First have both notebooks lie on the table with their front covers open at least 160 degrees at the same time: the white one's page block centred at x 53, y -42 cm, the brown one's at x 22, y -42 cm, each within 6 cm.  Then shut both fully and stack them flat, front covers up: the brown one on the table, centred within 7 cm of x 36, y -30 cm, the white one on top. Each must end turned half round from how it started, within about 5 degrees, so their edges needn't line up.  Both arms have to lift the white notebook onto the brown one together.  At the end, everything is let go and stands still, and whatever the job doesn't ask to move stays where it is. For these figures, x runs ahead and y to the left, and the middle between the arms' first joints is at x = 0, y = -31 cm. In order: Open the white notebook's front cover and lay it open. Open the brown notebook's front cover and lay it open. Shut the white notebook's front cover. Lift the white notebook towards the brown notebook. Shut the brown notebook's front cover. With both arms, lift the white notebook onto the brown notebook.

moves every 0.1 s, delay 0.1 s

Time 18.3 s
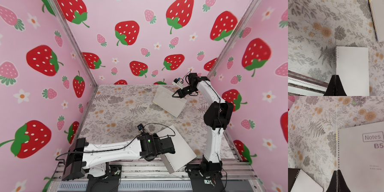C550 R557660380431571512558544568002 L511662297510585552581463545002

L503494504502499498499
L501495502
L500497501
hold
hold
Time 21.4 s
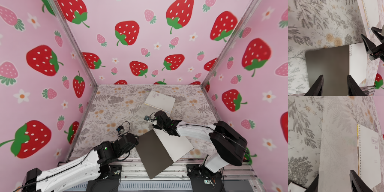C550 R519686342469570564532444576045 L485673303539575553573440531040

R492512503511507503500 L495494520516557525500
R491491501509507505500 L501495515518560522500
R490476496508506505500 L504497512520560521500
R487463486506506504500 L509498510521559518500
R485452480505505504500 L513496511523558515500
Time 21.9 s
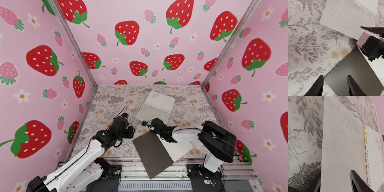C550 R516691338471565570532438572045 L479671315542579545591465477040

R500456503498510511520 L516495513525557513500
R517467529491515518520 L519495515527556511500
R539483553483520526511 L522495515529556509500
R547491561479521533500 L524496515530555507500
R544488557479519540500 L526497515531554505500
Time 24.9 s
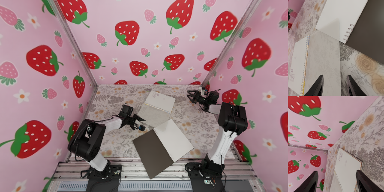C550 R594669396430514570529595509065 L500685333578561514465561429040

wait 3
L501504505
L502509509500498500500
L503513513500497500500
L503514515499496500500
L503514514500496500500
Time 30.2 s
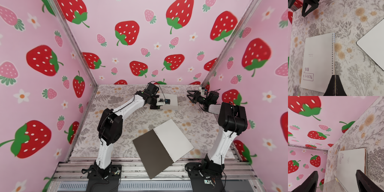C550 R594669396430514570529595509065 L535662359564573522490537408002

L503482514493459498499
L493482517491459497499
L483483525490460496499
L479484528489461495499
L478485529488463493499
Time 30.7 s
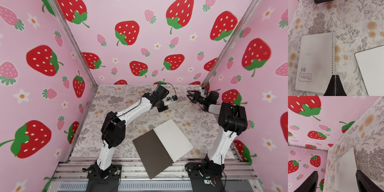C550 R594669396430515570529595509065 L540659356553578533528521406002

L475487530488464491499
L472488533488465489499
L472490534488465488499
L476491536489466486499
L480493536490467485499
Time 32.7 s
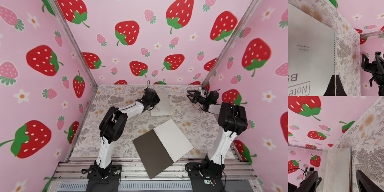C550 R593669396430515570529595509065 L531670381559552561561421508002

R474522488 L522494517513472467499
R478519490 L520492516514475470499
R484515492 L517487514514479473499
R493506496 L507480512512485480499
R498501498 L500474511510489485499
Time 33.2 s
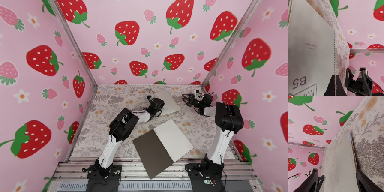C550 R584677393429516569529595508065 L540678382551535579536408517002

L496471510509492488499
L497470509510494490499
R500501498 L496470510510494491499
R500502497 L496471509510495492499
R500502497 L497472508510496493499
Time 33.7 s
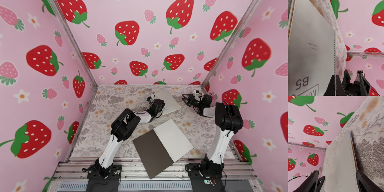C550 R584676393430515570530595510065 L540678383549532581531407518002

R500501498 L499475507509497493499
L501478505508498494499
L502481503506500495499
L502486501505501496499
L502490500503501498499
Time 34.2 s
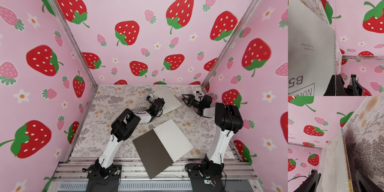C550 R584677392430515570529595509065 L539674385547524585526404513002

L503493499
L503495499
L502496500
L502496500
L501496500
L501496500
L501496500
L501496500
L501497500
L501496500
L501497500
L501497500
L501497500
R496504503500498501500 L501497500
R492508507499496502500 L500497500
R488511510499495504500 L500497500
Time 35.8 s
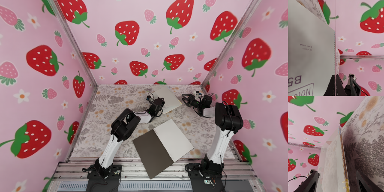C550 R584677392430515570529595509065 L539673385547522585525404511002

R485509512499494505500 L500497500
R476506504501494504500 L501497500
R469502496502496502500 L501497500
R465501490503497501500 L500497500
R466504487 L500497500
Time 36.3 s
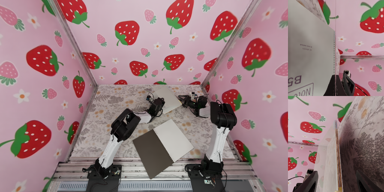C550 R576684393426515566525597507065 L539673385547522585525404511002

R476497492 L500499500
R485490497504502500500 L501501500
R492488499503502500500 L500503501
R495485500 L500504501
R496486500 L500504501500500499514
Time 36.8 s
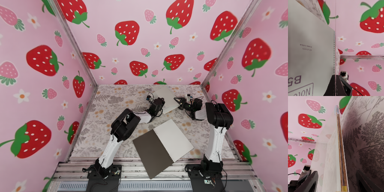C550 R568685390426514565525596508065 L539672385547522585525404511002

R497486501 L500504500500500499511
R498486501 L500504500500500500508
R498486501 L498511499
R498486501 L497515499497499503500
R498486501 L497516500497499503500
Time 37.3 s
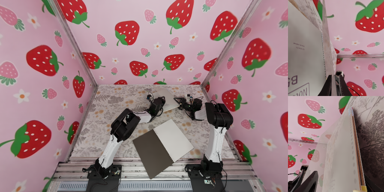C550 R567685389426514566525596507065 L540669385549519585522403508013

R498486501 L496536504494496510515
R499486502 L495557508491493517515
R499489502 L494562506490493521525
R500495501 L491566502488495525517
R500499501 L489562495488497524511
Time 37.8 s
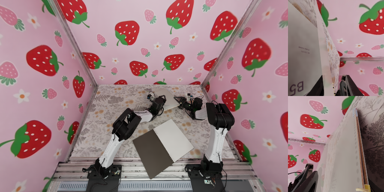C550 R567682389426513566525596509065 L540674388544524587528405512039

L489551494490498521500
R501503501500500500490 L482535491492499516500
R502506502500500500490 L474525487494499513500
R503510502500500500469 L462513482495499510500
R504513503500500500474 L456497478496499508500
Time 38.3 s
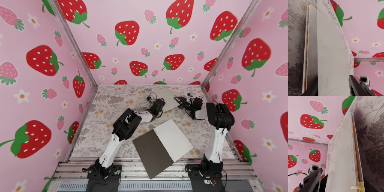C550 R567682389426513566525596509050 L536683384539537584542412520046

R505516503500500500460 L464489484501506512494
R506520504500500500469 L476490488505514518494
R506519504500499500475 L485501484507523527500
R505514503501499500476 L488513476508530534500
R504511502501499500476 L488514470510534538500
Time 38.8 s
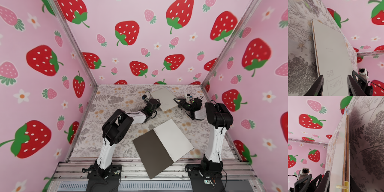C550 R567684390426513566525597508025 L526675379543539581556418509041

R504510501 L487511468513536539500
R504510501 L487509465515537538500
R504510501 L486510461516538538500
R503509501 L484513457517539538500
R503507501 L483514454517539537500
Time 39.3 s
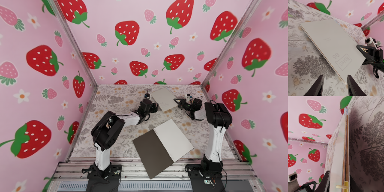C550 R567686390425513565524596509025 L523673368558545568579448467041

R502503500 L482515451518540535500
R501502500 L481515449519540534500
L479516445519541533500
L478517442519541532500
L476518438520542530500
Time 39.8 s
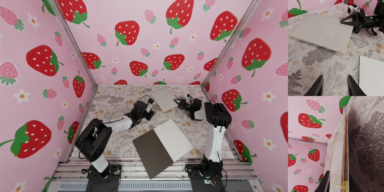C550 R568687390425512565524597510025 L517670351568552552565491425041

L475520435520543529500
L473522432520543528500
L472522430520544527500
L470524426519544525500
L469525424519545524500
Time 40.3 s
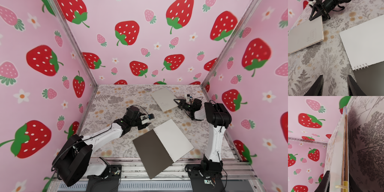C550 R568687390425512565524596510025 L509668329573559536519532407041

L467528421518545523500
L466529418518546522500
L464532416518547520500
L462533415517547519500
L463535418515545518500
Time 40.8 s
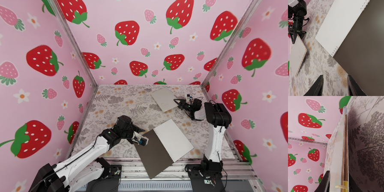C550 R568687390425512565525596510025 L497669305573566521466560428041

L464535422513543517500
L475542444505531514500
L484547463498520511500
L492547478493511509500
L496540485493507506500
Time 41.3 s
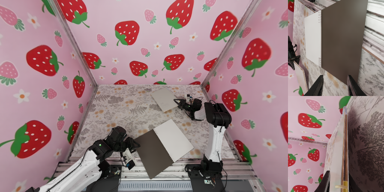C550 R568687390425512565525596510025 L488677287569572508436566460041

L499524489495505503500
L499515491496503502500
L498511490495503502500
L496512489494502502500
L495513488493502503500
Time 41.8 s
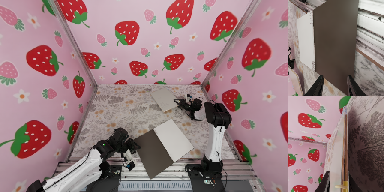C550 R568687390425512565525596510025 L489682286568573506434565462041

L495513488493502503500
L496512488493502503500
L496509490495502502500
L497505493496501502500
L498502496
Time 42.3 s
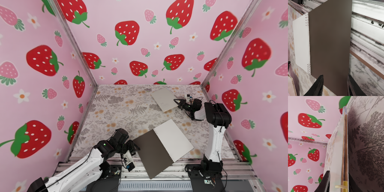C550 R568687390425512565525596510025 L488685284567574502432562460041

L499501498
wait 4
L501499501
hold
hold
L501499501
L501499501
L501499502
L500499502
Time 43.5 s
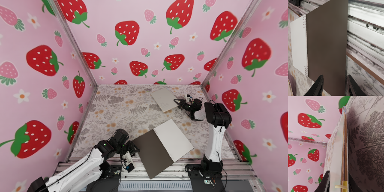C550 R568687390425513565525596510025 L488686283566575500431560460041

L500498502
L501498502
L501498502
L505507503
L510516505
L509521504
L504524503
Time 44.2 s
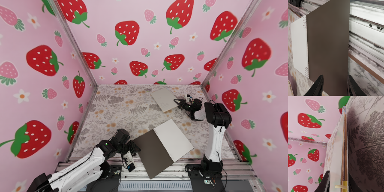C550 R568687390425513565525596510025 L490688283566575499431560461041

L502518505502497499500
L503512505503497498500
L502510504502497499500
L501510503
L500510503
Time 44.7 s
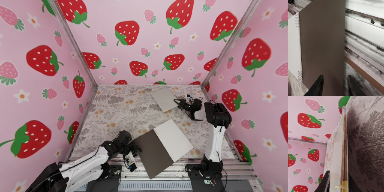C550 R568687390425513565525596509025 L491693284567575499431561460041

L500511502
L501509502
L502508502
L503508502499498502500
L504508503498498503500
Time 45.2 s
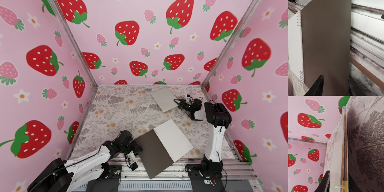C550 R568687390425513565525596509025 L493694286568573500433563461040

L505506505499498503500
L506504506499497503500
L505503506500497503500
L504503506499497504500
L505501507499497503500
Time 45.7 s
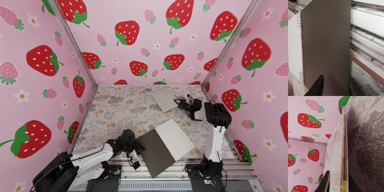C550 R568687390425513565525596509025 L496694287568573499432562461040

L507498508500497503500
L507494508500497502500
L509491509
L510487510502497498500
L511485510503498496500
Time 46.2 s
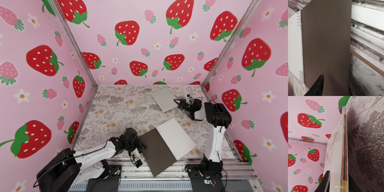C550 R568687390425513565525596509025 L499692289566575499431561460040

L511482509504498493500
L513476510506498490500
L523466516506498491500
L532459521505498493500
L541451525502499497500
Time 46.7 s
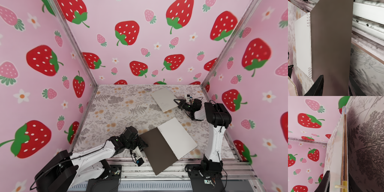C550 R568687390425513565525596509025 L503686291571571502435566463040

L540452526499498502500
L535464524494497509490
L530477520490496515490
L520493514487496521484
L511503508485496524489
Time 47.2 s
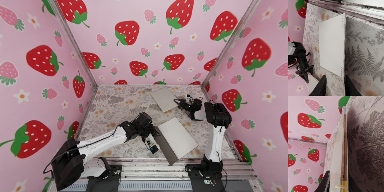C550 R568687390425513565525596509025 L523665303571571502435567464028

L498511500488497520475
L490513495491497515480
L489512494495497509491
L493505496497498505500
L497502499498498503500
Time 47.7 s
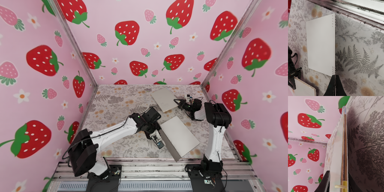C550 R568687390425513565525596509025 L525667305557582495425550457002

hold
L502495489498492503499
L506489478497485505499
L513483469495476506499
L516478467494470507499
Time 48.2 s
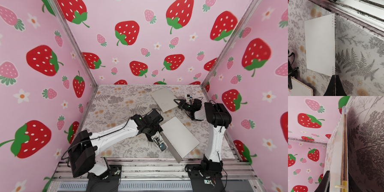C550 R568687390425513565525596509025 L526666300554584496426545450002

L519476474493465507499
L520475483494462506499
L521482493493460506499
L519492497492459507499
L515497502491459507499
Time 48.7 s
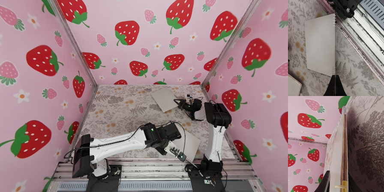C550 R568687390425513565525596509025 L536657286545589505443532424002

L512498504490459507499
L510496509490460505499
L509496513490460505499
L509497516490461503499
L507498517490462502499
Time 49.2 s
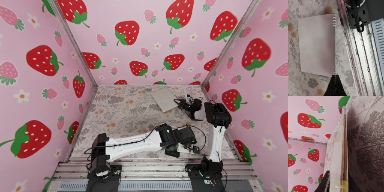C550 R568687390425513565525596509025 L544656284535594507480514403002

L498500520488463502499
L494500524487463501499
L485501530486463499499
L478502532485464498499
L470504532484466496499
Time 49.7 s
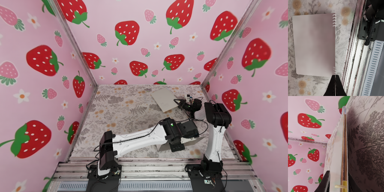C550 R568687390425513565525596509025 L545655290532595505521497402002

L463502531484467494499
L458496530485468490499
L459491530486468487499
L457494529487469485499
L458497528488470484499
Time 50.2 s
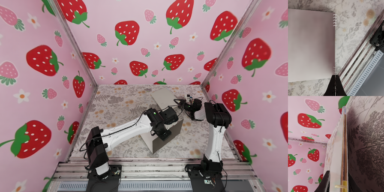C550 R568687390425513565525596509025 L529658302535594499559477422002

L458500527489470484499
L460500526491470483499
L466499525493470483499
L470499524495469483499
L484497524498468485499
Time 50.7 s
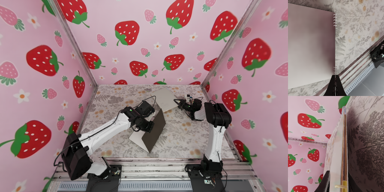C550 R568687390425513565525596509025 L509661312548588503579458456002

L495496524500467487499
L504495528502466489499
L506495533503464491499
L506498539504462493499
L507501543505461494499
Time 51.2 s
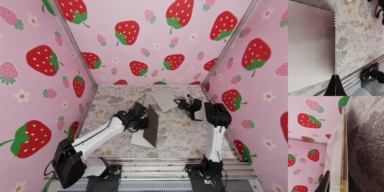C550 R568687390425513565525596509025 L507662319552583520585448491002

L507505550505460495499
L507509556504460496499
L506503555505464497499
L504499551505469498499
L499498535505478499499
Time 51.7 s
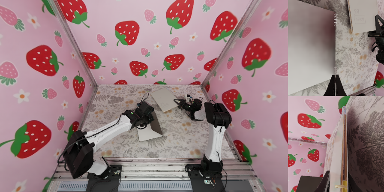C550 R568687390425513565525596509025 L512665333543581541580446524002

L495497522504486500499
L494497513504491500499
L495497511504494500499
L496496510504495500499
L497497509504496500499
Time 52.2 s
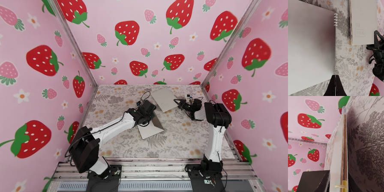C550 R568687390425513565525596509025 L512665338537580546576445534002

L498497509504497500499
L499497507503498500499
L500497506
L501497505
L501497503
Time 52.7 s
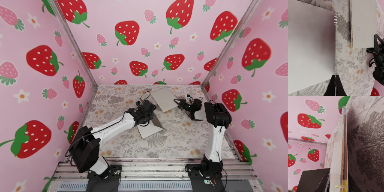C550 R568687390425513565525596509025 L511665340535580549576445535002

L501497503
L501497502
L501497501
L502498500
L502498500
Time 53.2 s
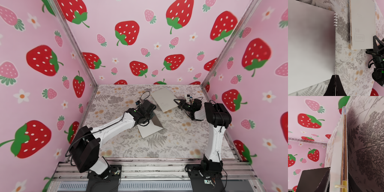C550 R568687390425513565525596509025 L511665341535579550575445536002

L502498500
L501498500
L501498500
L501498500
L501498500
L501498500
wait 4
L501505493501501497499
L502511487502502494499
L501511488502502495514
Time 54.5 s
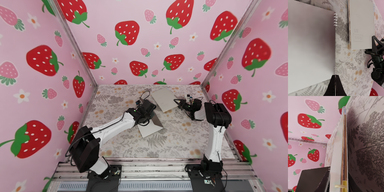C550 R568687390425513565525596509025 L511665341536578551575444535002

L501506489501501496511
L501499494501500497508
L498503492
R500501499499500500492 L495509490
R500502499499500500492 L494512489497499503500
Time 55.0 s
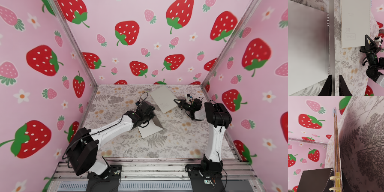C550 R568687391425512565525596510008 L512664341542573554571437531013

R500502499499500500492 L494511490496499503500
L483525488498499500515
L471540485500499497515
R500502499 L467548484501500495525
L474541493504500493517
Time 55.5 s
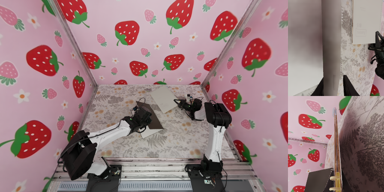C550 R568687391425512565525596510008 L505675333540576550572440534031

L486527503507501491511
L492520505509502490500
L496513507509502491500
L498510507508502493500
L494496505506502495500
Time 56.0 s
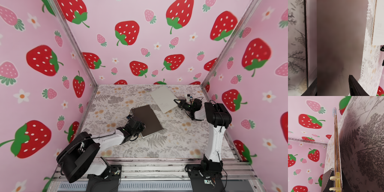C550 R568687391425512565525596510008 L496690329544573552567434534046

L488485501505502497500
L478471496504502498500
L471464491503502499500
L480478497506509507510
L493498503508516516510
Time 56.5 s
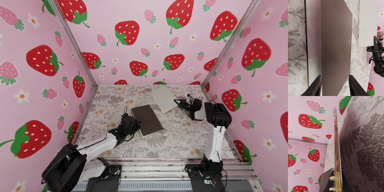C550 R568687391425512565525596510008 L490678330549563560562426527048

L507513513514525525506
L515508525521530528500
L521496536530533527500
L525487543535535526500
L527486546538536525500
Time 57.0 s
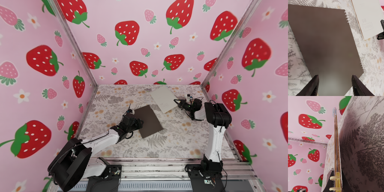C550 R568687391425512565525596510008 L493682335548567556583444495056

L528486547539536525500
L528488547541535525500
L529488547542534525500
R500502499495501501492 L530488546543533524500
R499503499492503503492 L530488546544533524500
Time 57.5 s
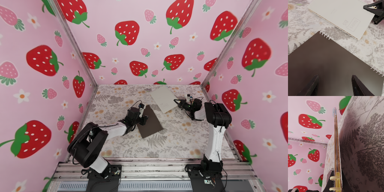C550 R568687391425512565525596510008 L503681349555558560581483443056

R499498498486505505492 L530489544545532523500
R499494498482507507492 L529490542546531523500
R499491498481507507492 L529491539546530523500
R499490499483507507492 L528492537547529523500
R499493500488506505492 L527492534548528522500
